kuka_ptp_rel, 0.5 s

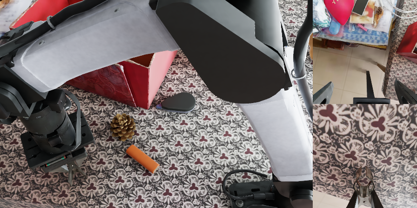R joints 76 119 88 -62 0 55, 88 56 28, -2 -5 -100, 37 -93 4, 17. L joints 12 76 98 -84 5 11, 270 356 302, 47 1 -88, 1 -100 -1, 92. Camera -170 -71 555, 58 -5 -82, -9 -100 0

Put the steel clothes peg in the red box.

R: PTP_REL {A1 -10.83, A2 -8.17, A3 11.11, A4 -16.50, A5 4.31, A6 -23.93}
R: GRIP(0.0)
